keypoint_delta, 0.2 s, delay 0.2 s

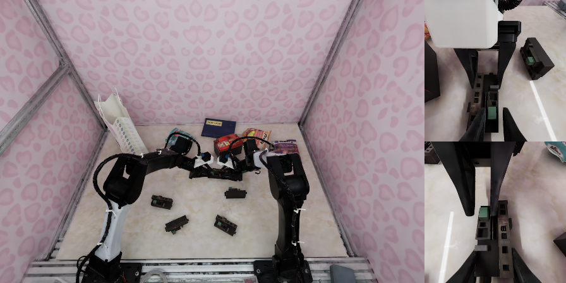R 43 862 526, -78 62 6, 9 1 100, 41. L -19 838 517, 85 51 -9, -9 -2 -100, 24. Camera 880, -1 76 65, 100 1 0

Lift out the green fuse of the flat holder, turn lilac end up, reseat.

R503520493515515534509516452 L503498502501501514499500490
